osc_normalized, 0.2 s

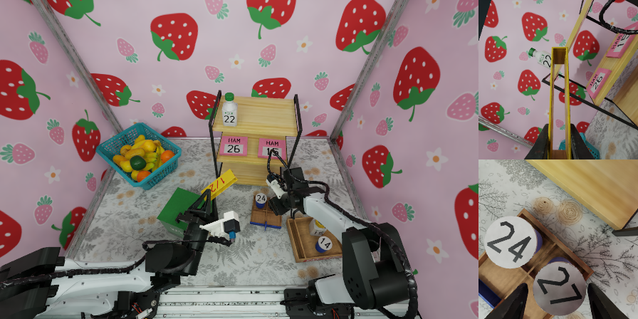R 324 -211 58, 39 25 -89, 53 -85 0, 59. L 227 23 297, 95 -25 18, 6 -43 -90, 17. Camera -52 -59 791, 63 0 -77, -1 -100 0

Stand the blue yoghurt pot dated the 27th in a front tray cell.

[0.002, 0.005, -0.028, 0.000, 0.000, 0.000, -0.31, 0.000, 0.000, 0.000, 0.000, 0.000, 0.000, 1.00]
